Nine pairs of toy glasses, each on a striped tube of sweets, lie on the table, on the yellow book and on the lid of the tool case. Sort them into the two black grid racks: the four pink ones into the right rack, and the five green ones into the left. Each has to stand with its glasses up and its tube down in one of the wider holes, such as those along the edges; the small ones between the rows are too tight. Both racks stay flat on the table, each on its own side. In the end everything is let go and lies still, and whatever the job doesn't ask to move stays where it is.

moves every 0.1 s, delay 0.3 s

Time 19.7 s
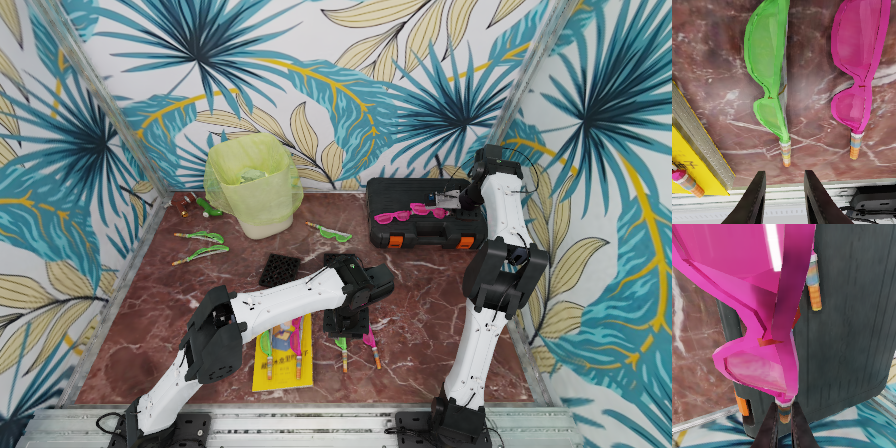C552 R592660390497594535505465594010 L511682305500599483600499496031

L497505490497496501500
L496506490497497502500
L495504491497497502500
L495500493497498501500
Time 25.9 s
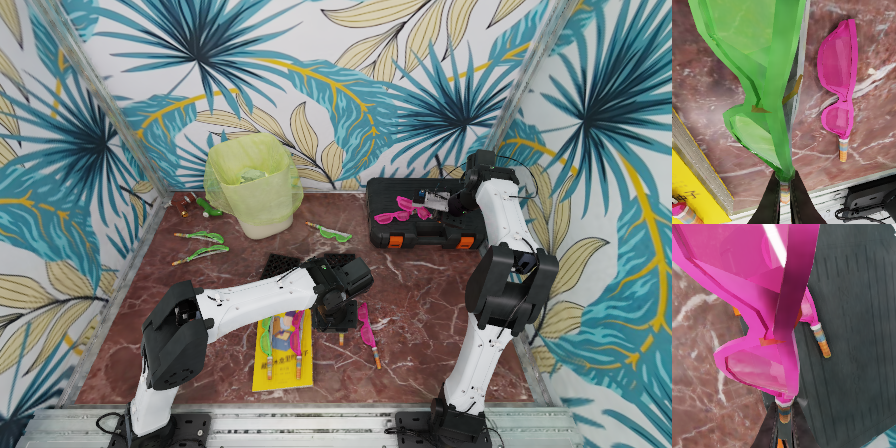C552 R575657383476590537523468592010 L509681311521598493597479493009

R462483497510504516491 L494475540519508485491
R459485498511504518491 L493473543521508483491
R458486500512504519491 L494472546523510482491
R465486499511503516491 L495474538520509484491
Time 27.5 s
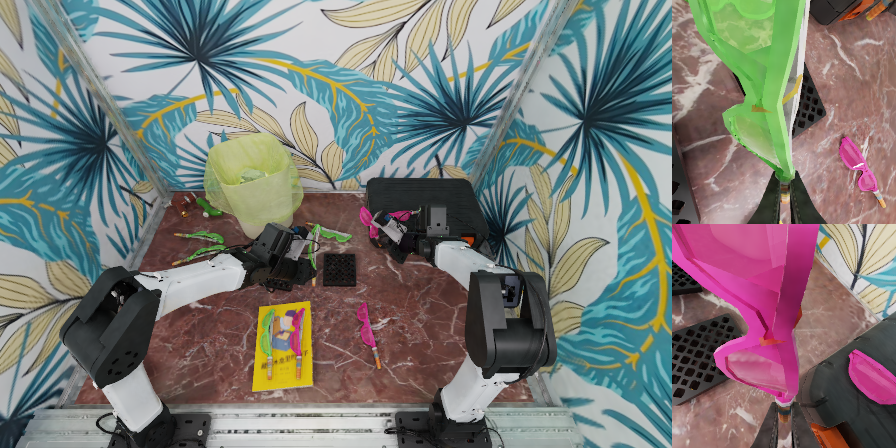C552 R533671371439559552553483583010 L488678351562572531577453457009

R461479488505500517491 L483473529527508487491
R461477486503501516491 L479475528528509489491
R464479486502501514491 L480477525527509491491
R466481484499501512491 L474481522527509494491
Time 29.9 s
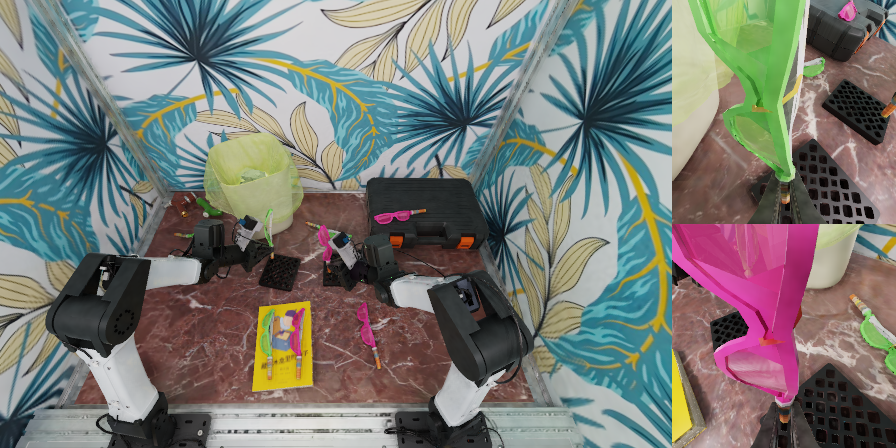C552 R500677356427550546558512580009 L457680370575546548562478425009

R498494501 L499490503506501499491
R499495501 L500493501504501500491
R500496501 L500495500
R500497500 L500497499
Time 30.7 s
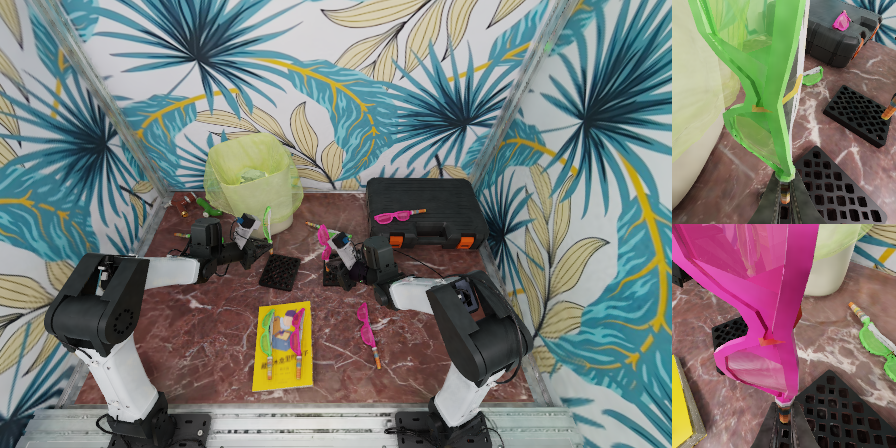C552 R499676356426547548559511580009 L457677371576541550560484422009

L500497500
L500497500
hold
hold
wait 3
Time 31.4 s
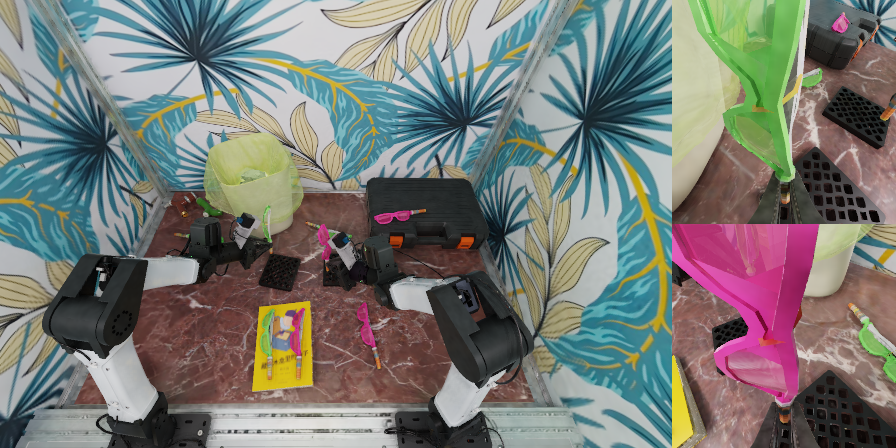C552 R499676356426546548559510580009 L457676371576541550560484422009

hold
hold
hold
R500507497499499498491 L498506503
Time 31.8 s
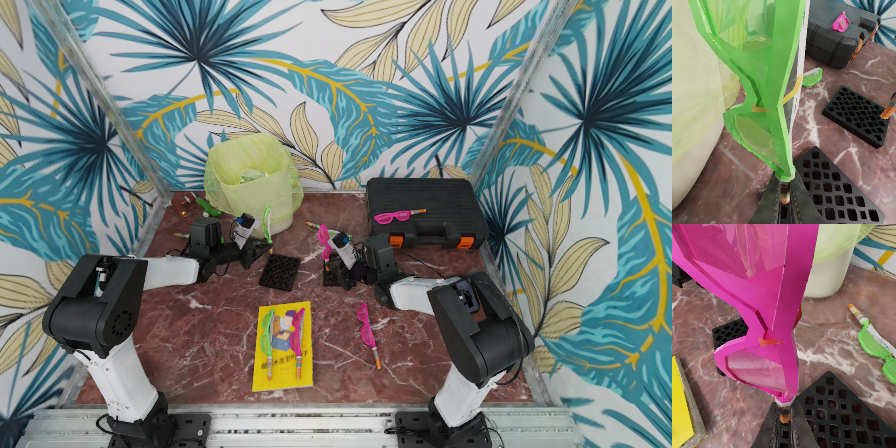C552 R499676356426546548559510580009 L457676371576541550560484422009

R499512495498499497491 L497510505
R499512496498499497491 L497510505
R499515497498499498491 L497513505
R500517498 L498516505
R501519499 L499518504
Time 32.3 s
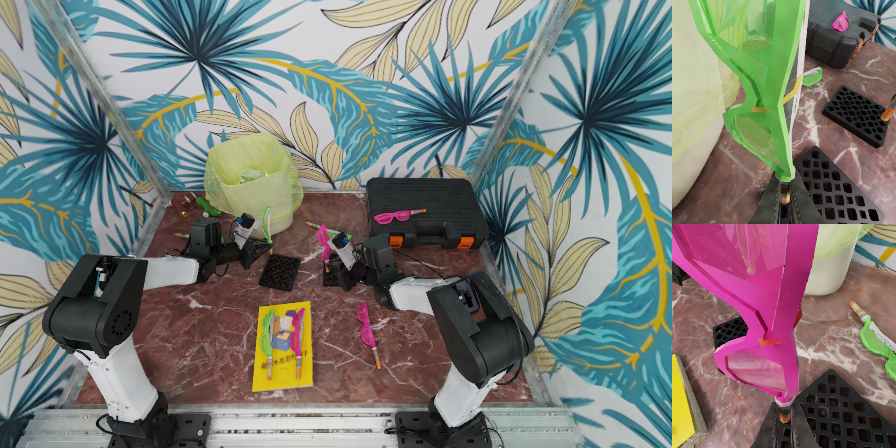C552 R499677355426547548558511580009 L457676371576541550560484422009

R500518500 L499515504
R500517501 L499515503
R500516501 L499516503
R500517501 L500518502
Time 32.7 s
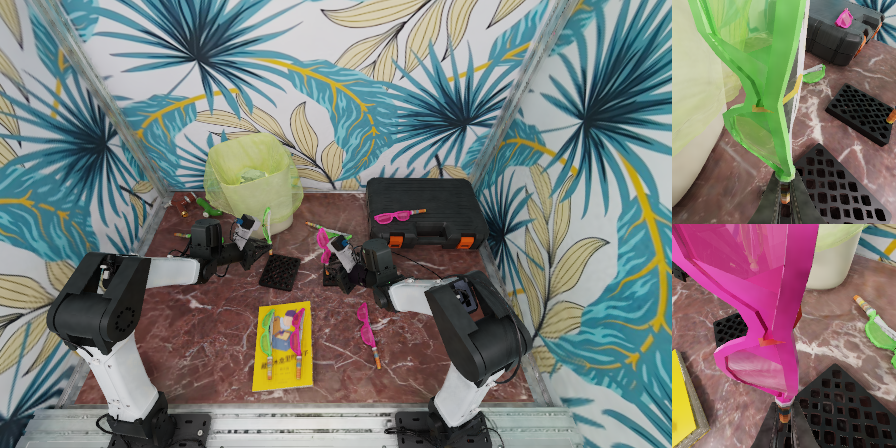C552 R499679354426549547558511580009 L456679372576542550561483422009

R501517502 L500519501
R501514502 L500516501
R501511502 L500514500
R501509502 L500513500
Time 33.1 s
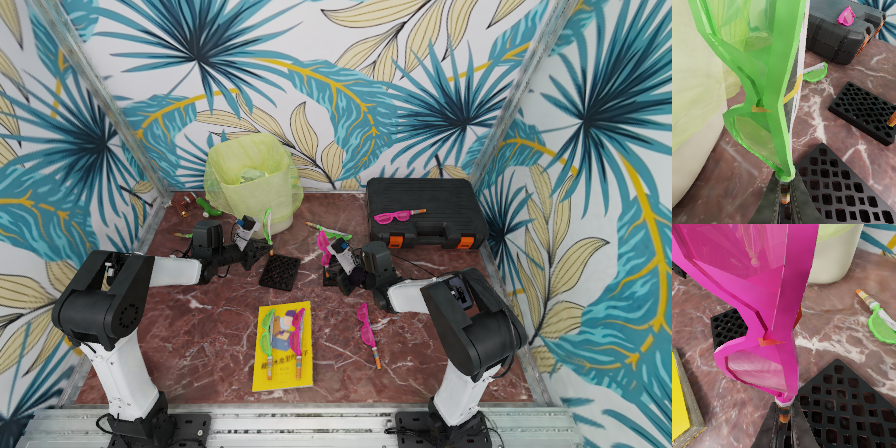C552 R499681354426549546558512580009 L456680372576541551561484422009

R501509502 L500513500
R501510501 L500513499
R501508501 L500513499
R501504501 L500512499
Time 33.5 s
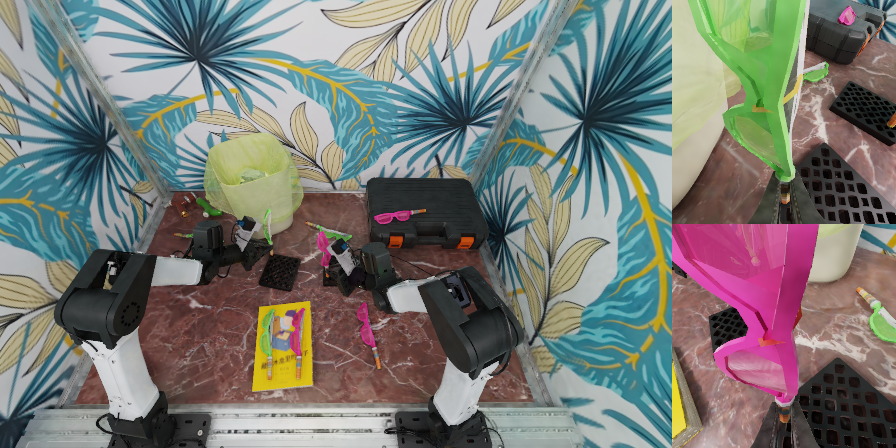C552 R499682354426549547558511580009 L456681373576541551561485422009

L500506499
hold
hold
hold
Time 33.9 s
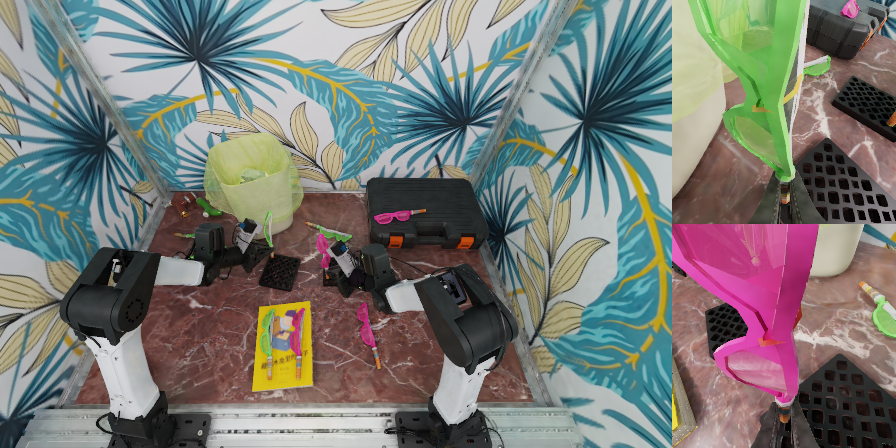C552 R499684354426549546558511581009 L456684372576542550561483422009

hold
hold
R500503500 L499502500
R501505501 L499505500
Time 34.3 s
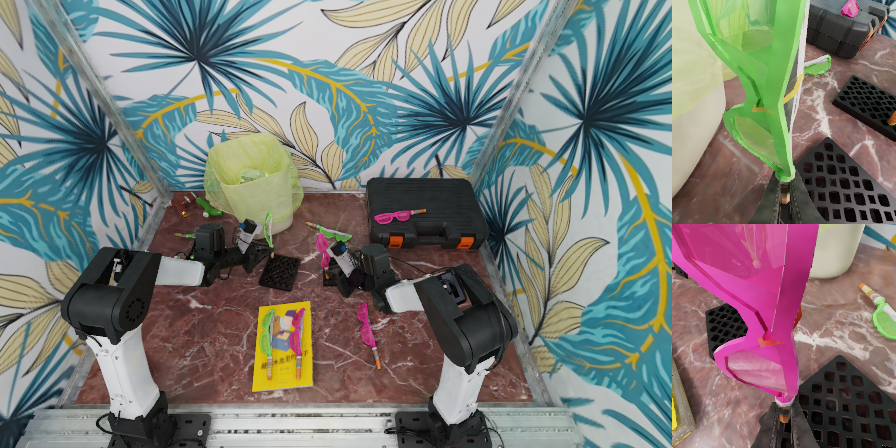C552 R499685354426549546557511581009 L456684372576541550561484422009

R501506502 L499506501
R500505502 L500507501
R500505502 L500505502
R500505503 L500504503
R500505503499501498491 L500504503500500499491
R500505504500501499491 L500504504
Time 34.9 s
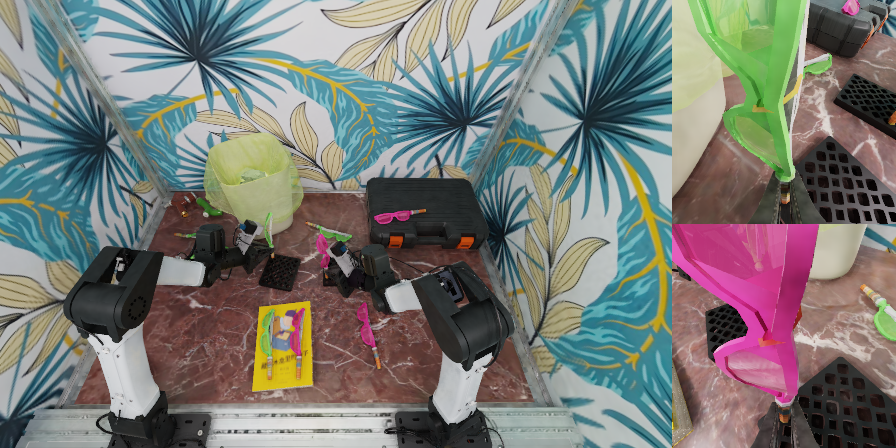C552 R498685355425548546557510582009 L456685373576541551560485422009

R501507502503501500491 L499505503504499499491
R502508501507501502491 L499505501507499499491
R503509498510501503491 L499504500512499498491
R503506498513501505491 L499503499514499498491
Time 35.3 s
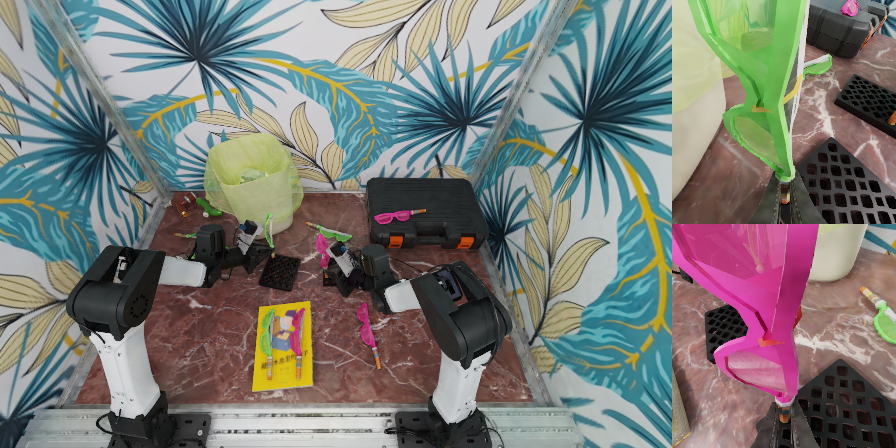C552 R498685355425546547557509582009 L457686373576540551560485421009

R502504499512501505491 L499502500514499498491
R502501501509501503491 L499500501509499498491
R502501501504502501491 L499500502505499499491
R502501501 L499500502
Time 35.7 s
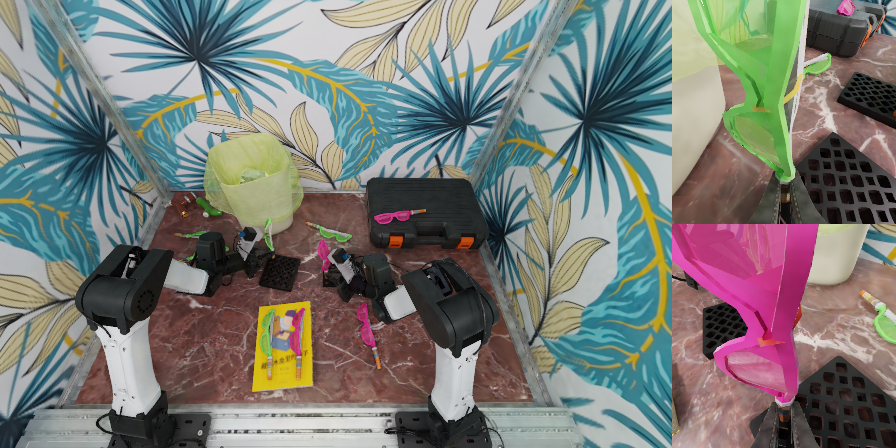C552 R498688354423539550556504583009 L456688372577533554560493420009

R502501502 L499500502
R502501502 L498501502
R502501502 L499501501
R502501502 L499502501
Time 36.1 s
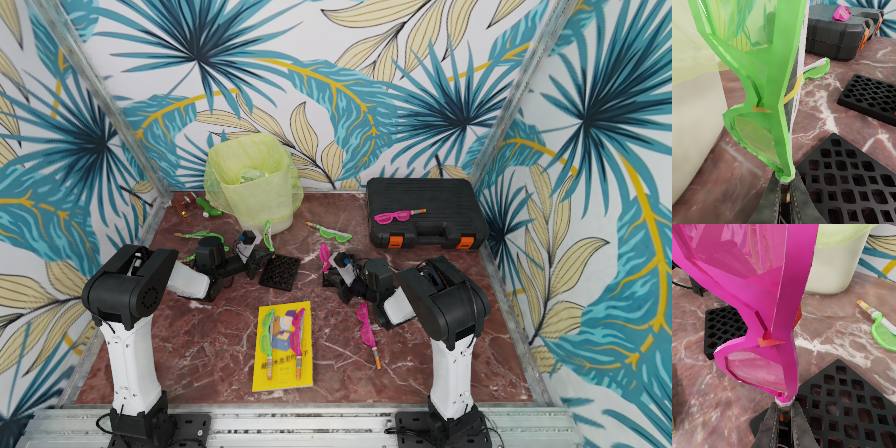C552 R498688354422535552556501583009 L457687372577529556559498420009

R502501502 L499501501
R501501501 L499501501
hold
hold
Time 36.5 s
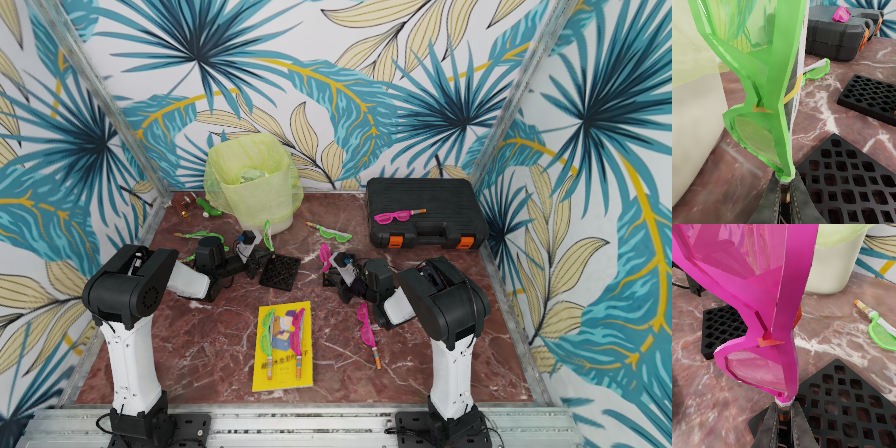C552 R499688354423535553557500582009 L457687372577529556559498420009

hold
hold
R500501499499500500517 L499501500499500500517
R500501499499500500517 L499501500500500500517
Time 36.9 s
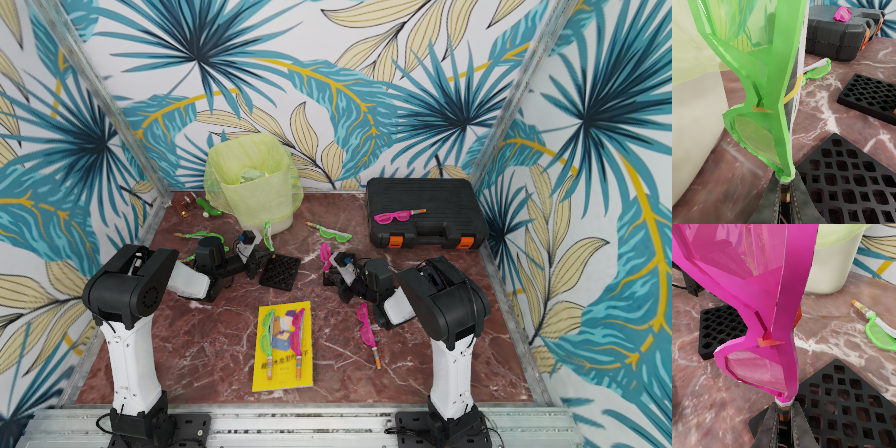C552 R499688355423535554557500582009 L456688372577529557560498420009

R500501499499500500514 L499500500500500500513
hold
hold
hold
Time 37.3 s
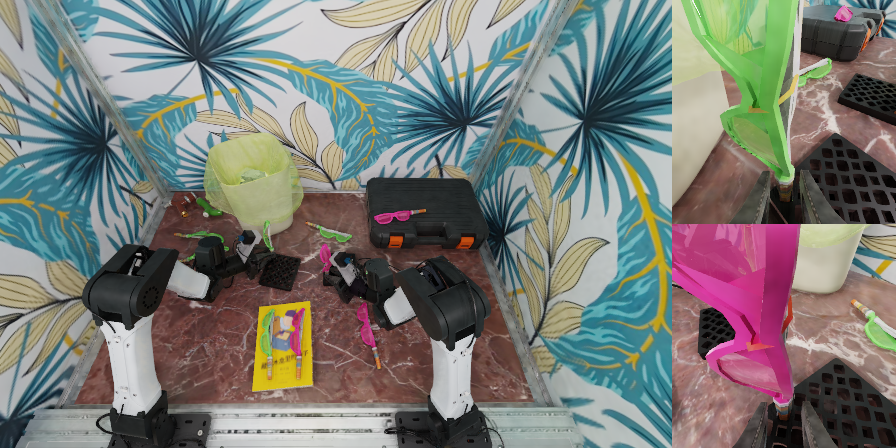C552 R499688355423535554558500582025 L456688372577529557560498420025

R506498495 L489496492
R512495491 L477492483
R517490489 L465488482500501505500
R519479491502498500500 L462476488503503509500
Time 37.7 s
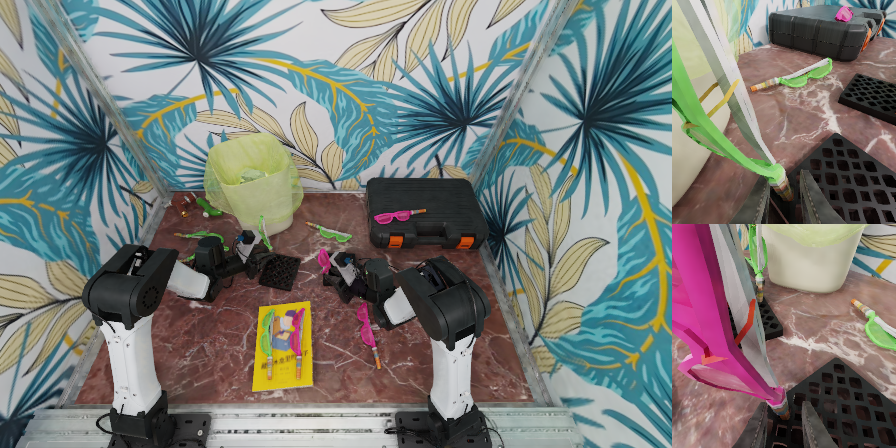C552 R499689354424536554558500582026 L456688372577529557561497420025

R518475493503497500500 L466471493506506512500
R518470496502496496500 L467477493503508516500
R520470499500495493500 L467484493500510519500
R516475499499495492500 L475488494499509517500
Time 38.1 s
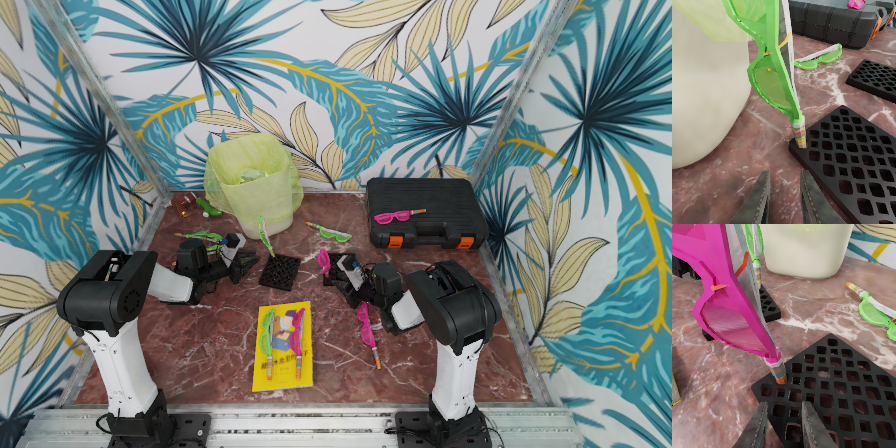C552 R506688351425538554560503580026 L441685369572535560564501423025

R513472504498494491500 L474488494498510518505
R511471507495492490500 L473489493495511520505
R506468515495492491500 L469488499494512523500
R502467522496493493500 L467487502494512525500
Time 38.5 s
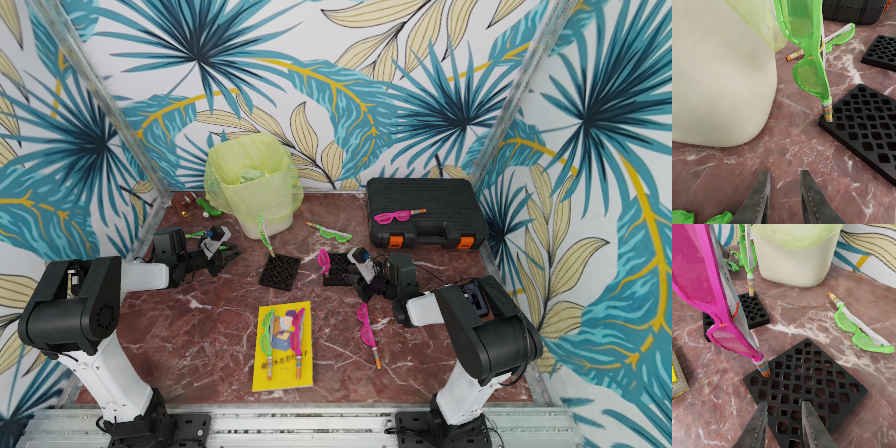C552 R513680352427543554559500581026 L430682370567547557560512421027

R493479524496493495500 L470493500491512526500
R489489526495493497500 L472503498488512525500
R486500529495494498500 L471512496485512525500
R483504531496495499500 L470513496484512525500
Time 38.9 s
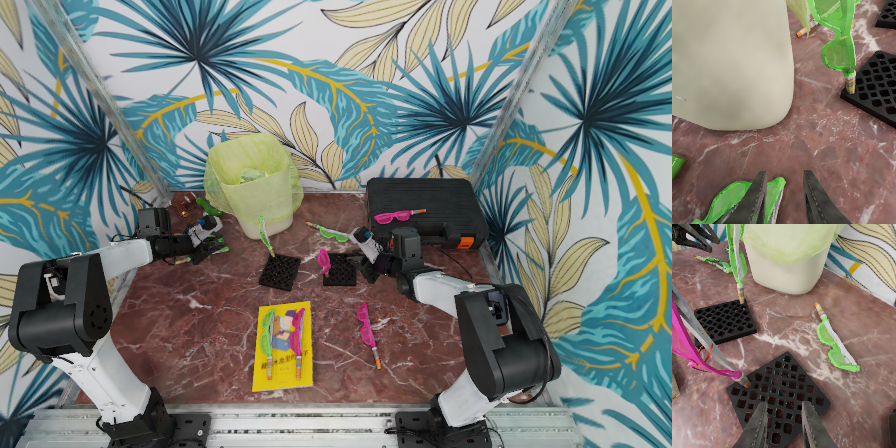C552 R515669360429549551557497582026 L419675375560560553550524417029

R481501533498495500500 L468507496485512525500
R479497535500495501500 L467502497486512525500
R476495536501495501500 L466500495487512524500
R475494535500495500500 L465500494487512524500
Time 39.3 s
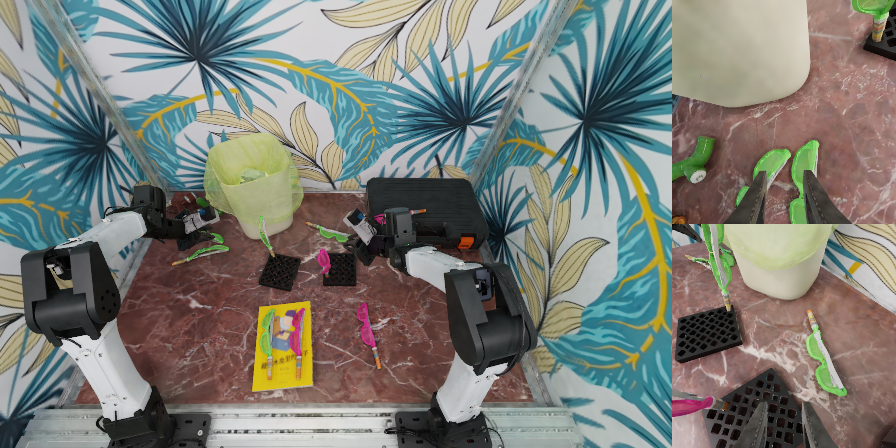C552 R511670373429553546555500584026 L408676382544579542533529410029

R475495535499495499500 L466502491486512524500
R476495534498495498500 L468502491486512524500
R482502529495496494500 L472504489486512524500
R488509523492496490500 L475505488486512524500
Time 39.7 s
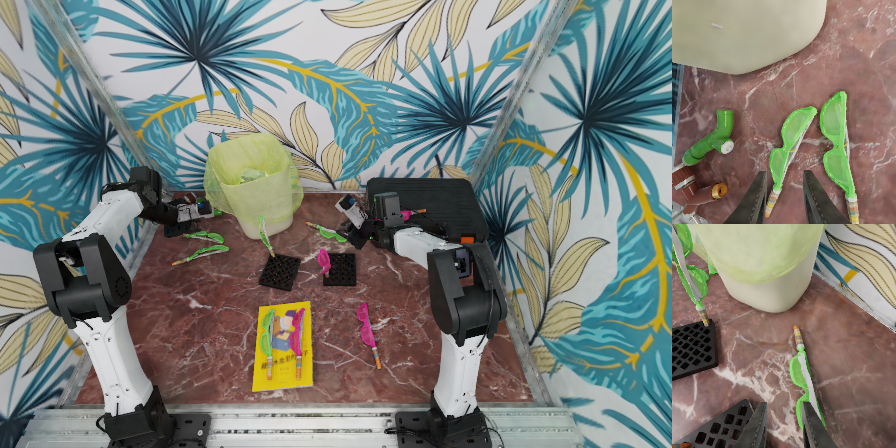C552 R505670387428553545553500585026 L397674387526590534517530406029

R496520510491498487500 L481509488485513524500
R502528500490499486500 L486511490486513524500
R503526492491499488500 L494509489488510517500
R499522494494498491500 L499512490489510515500
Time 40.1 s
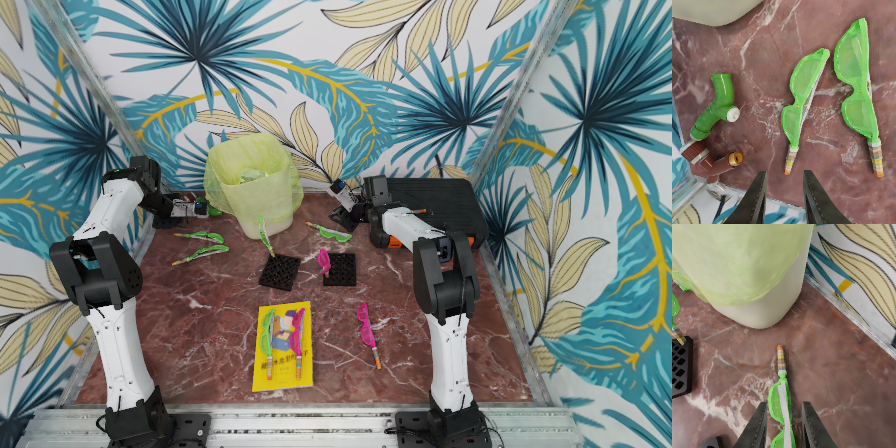C552 R501671398431558542552500586026 L386675389506596526502526403029

R495516497497498494500 L498511493490509514500
R492511500499498495500 L497512497492508513500
R492506501501497497500 L500510496493506510500
R492503502502497498500 L502508495494505506500
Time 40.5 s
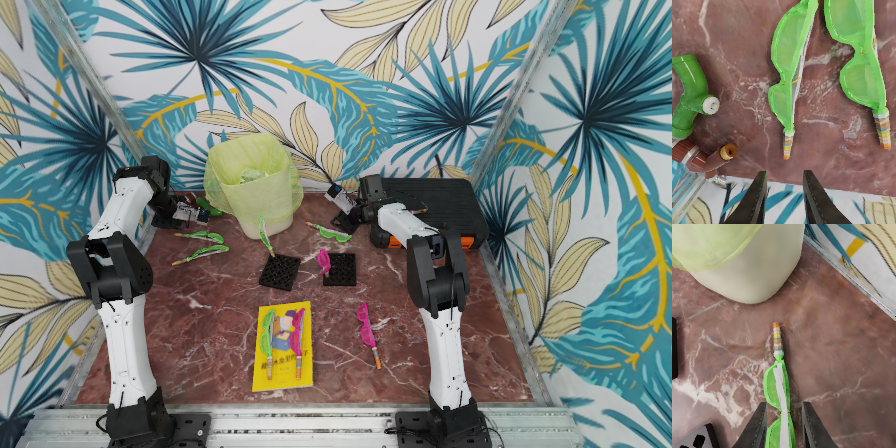C552 R503679396437569537553503585026 L383679389491598519490518402029

R492500502502497499500 L502506496495504504500
R492500503502497499500 L503507497496504503500
R491500503502497499500 L503508498496503502500
R490499503502497499500 L504508498496503502500
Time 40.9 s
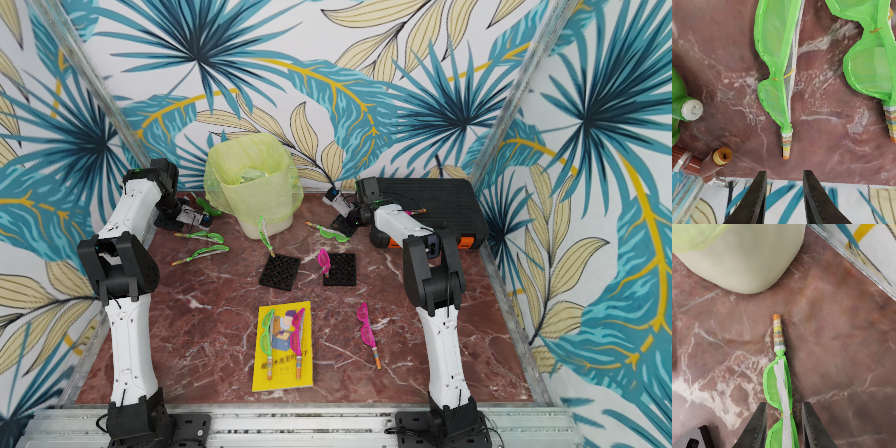C552 R502682396439571536553503585026 L382682390484597516486513402029

R490499502502497499500 L504509498496503502500
R491498502502497500500 L505506497497503501500
R493497501502497500500 L506501497498503501500
R494497501502498500500 L507500496497503500500
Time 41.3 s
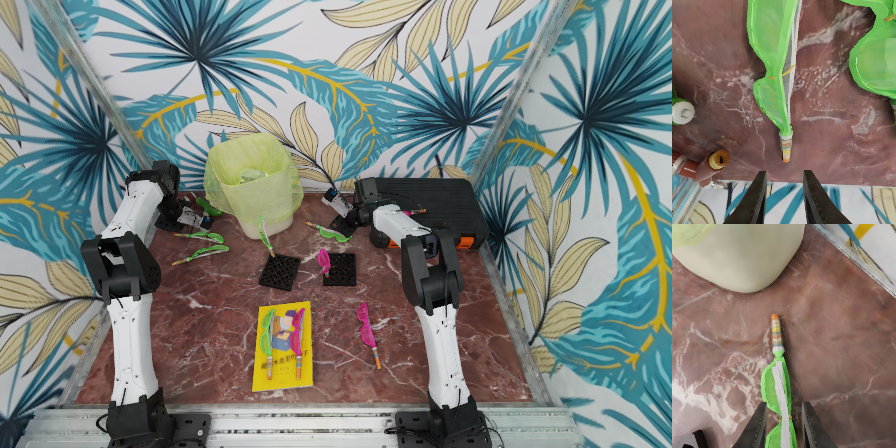C552 R502683397439571536553503585026 L381684390482597515485512402029

R494496501502498500500 L507499495497503500500
R494496501502498500500 L508498495497503500500
R494496501502498500500 L508498495497503500500
R495497501 L507498495497502500500
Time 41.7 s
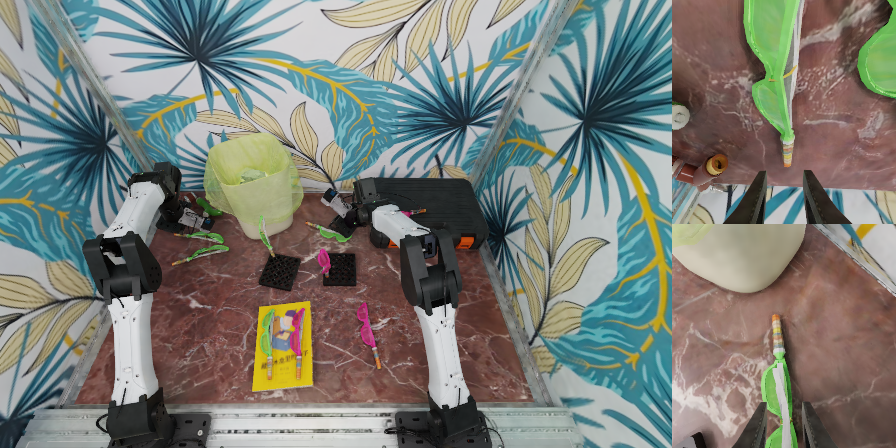C552 R501684397440571536553503585026 L381686391481597515484512402029

R498499501 L505498495
L502498496
L499498499
L499497500
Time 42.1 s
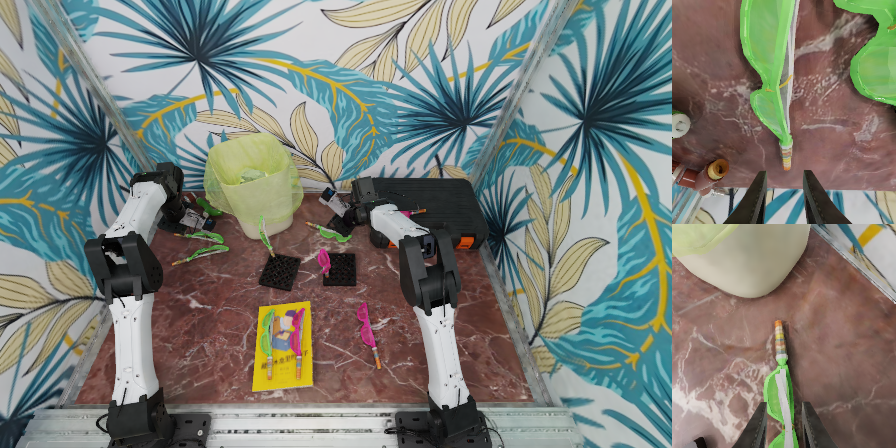C552 R499683397439571536552501586026 L383686390482597513482510402029

L499497501
hold
hold
hold
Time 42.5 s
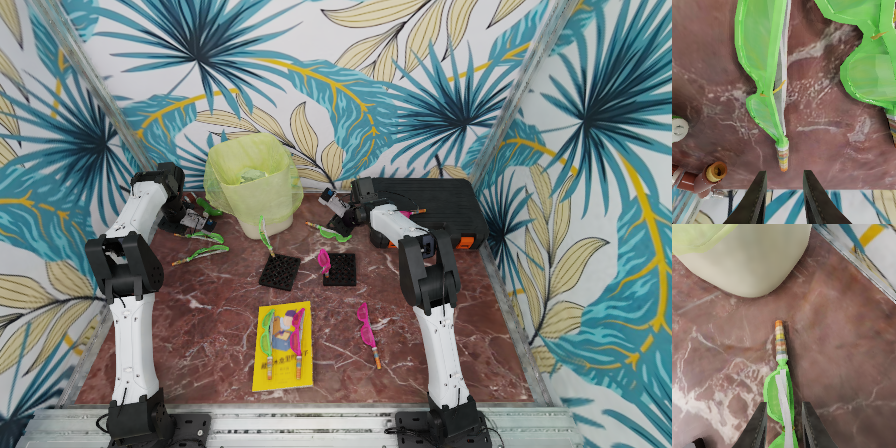C552 R499683397439571536551501586026 L383685389482598512482509402029

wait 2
R492504504 L495506501500499500500
R483507507 L491512502500497500500
R476513509 L490517503500497500500
R473518507 L488521504500497500500
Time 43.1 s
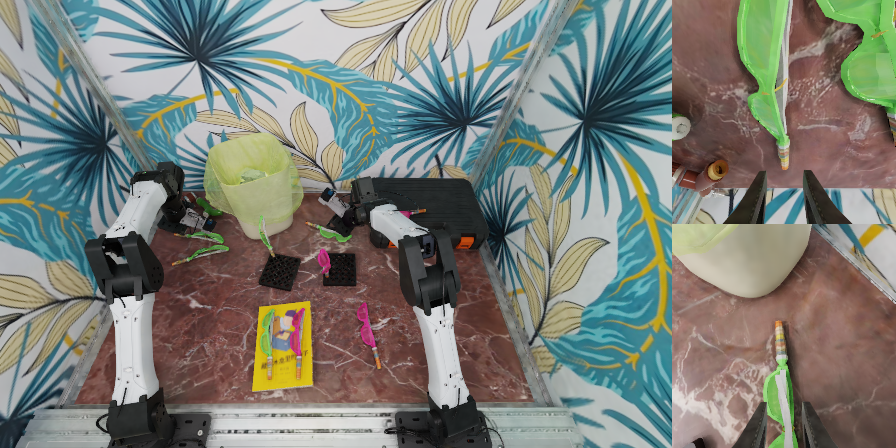C552 R499683398439571536551501586026 L383685390482598513482509402029

R481515503 L489518503500497500500
R487515502 L489516503501497500500
R491513503498502500500 L491514503
R493509505 L492513503
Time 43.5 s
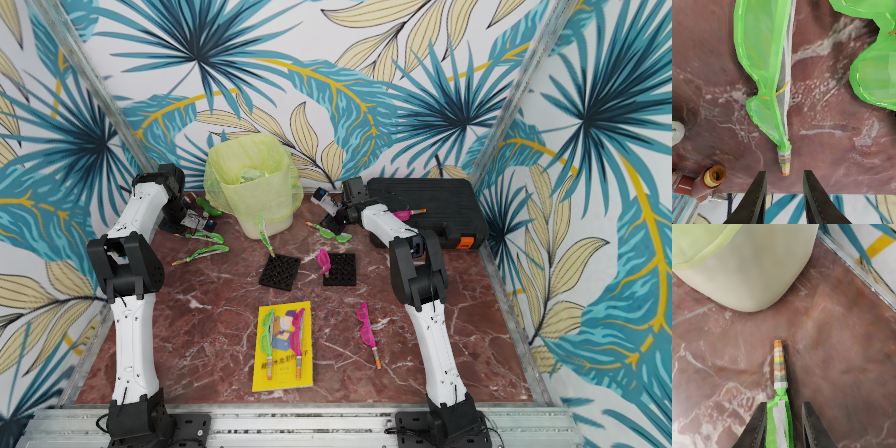C552 R491687401438570536549499587026 L382689390482598512483509402029

R491510503 L493515500
R491510502 L493516499
R492508501 L493517499498498500500
R493508501 L493519498498498500500
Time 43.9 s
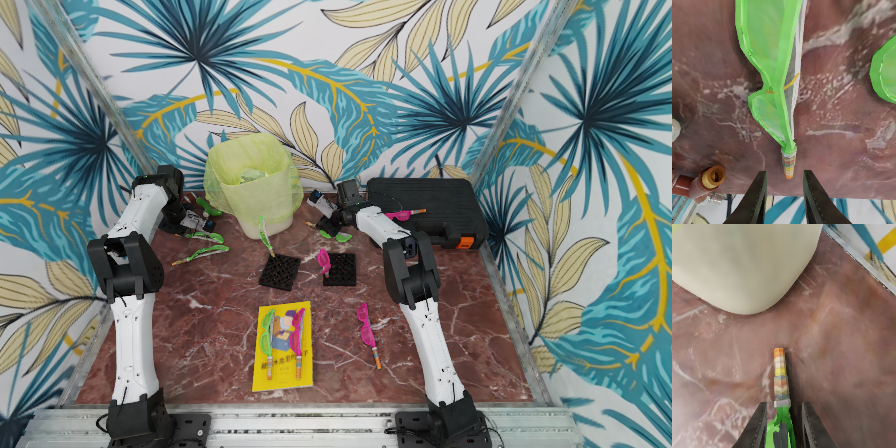C552 R490690402438570536550500587026 L380689392481597514483511402029

R494508502 L493518498498498500500
R495506502 L494513499
R495505502 L494512499
R495505501 L494514498
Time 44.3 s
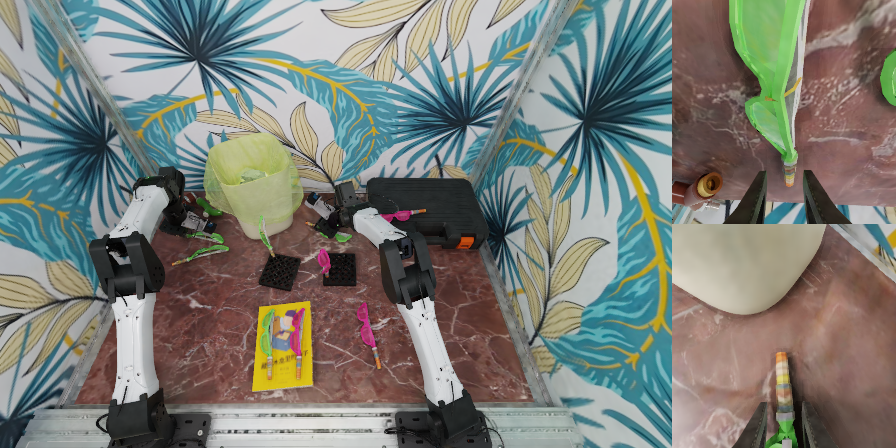C552 R488693403439571535550500587026 L380691392481597514483511402029

R494504502 L494514498
R494504501 L494514498
R495503501 L494514498
R496503500 L494514497
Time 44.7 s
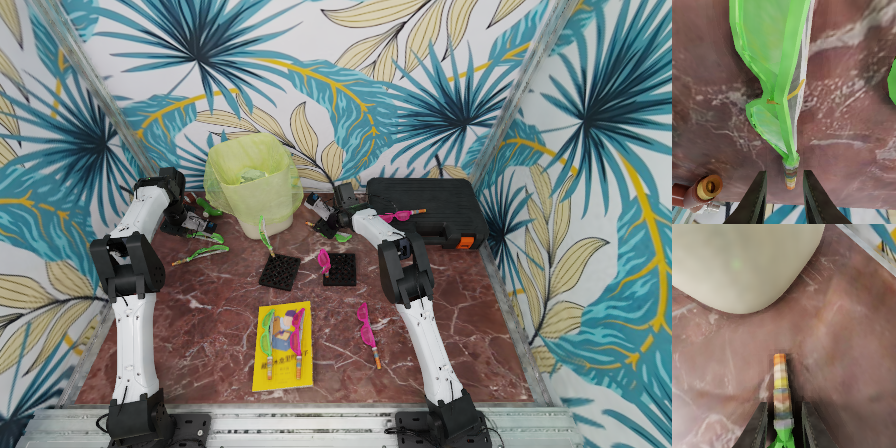C552 R488694403439571535550500587026 L380692392481597514483511402029

R496503500 L494514496498498499500
R497503500 L494512497
R497503500 L495512497
R497503499 L495511497
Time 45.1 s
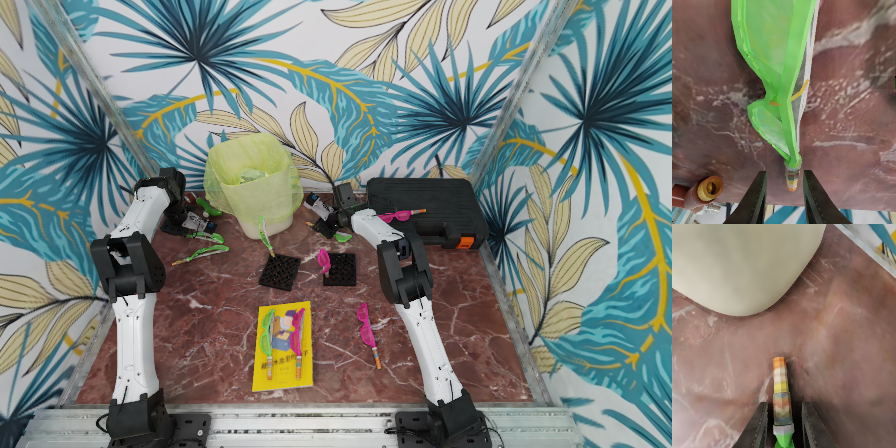C552 R487695404439571535550500587026 L380692392481597514483511402029

R498503499 L498508497
R499503499 L500504498
R500503499
R501503499
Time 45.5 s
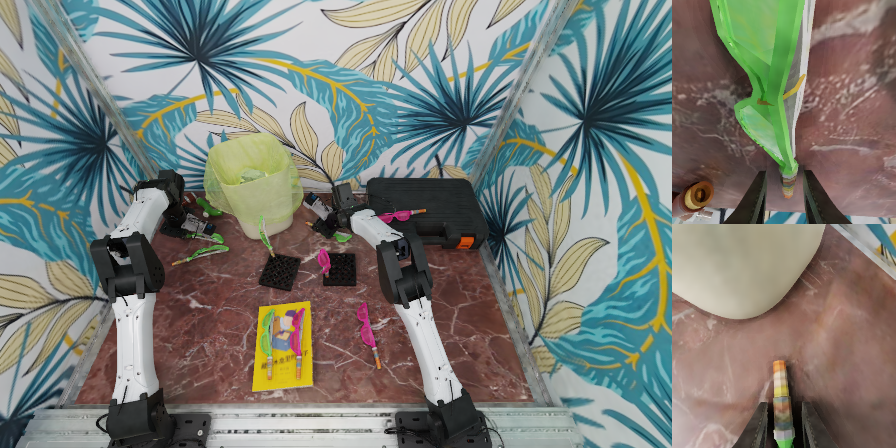C552 R486695404439570536551500586026 L378695392481597513485510402029

R501503499
R501503499
R501503499
R501503499
R501503499 L501501499
R501503499
R501503499
R501503499
R501503499
R501503498
R501503498
R501503498
R501503498
R501502499
R501503498
R501502499499500500474 L501500500500500500470
R501502499499500500474 L501500500500500500470
R501503498499500500487 L501500500500500500489
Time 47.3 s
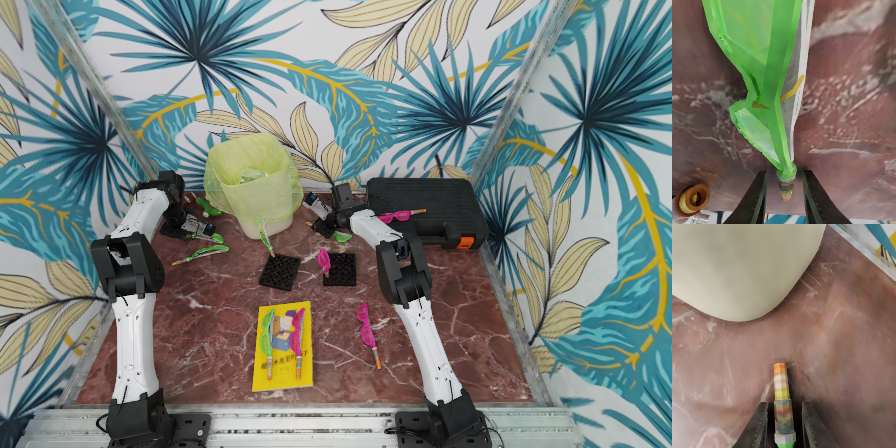C552 R486695404438570536551500586026 L378695392481597513485510402029

R501503498499500500487 L501500500500500500491
R501503498499500500487 L500500500500500500491
R501503498 L500500500500500500491
R501488500501500500490 L500488502502500501491
R500473502503500501490 L500477504505500501491
R504451498505502502490 L502462500507499496491
R508429495507503504490 L504447497509498490491
R510417491508504504490 L506442494510497487491
R505419501511503505489 L504446497510497489491
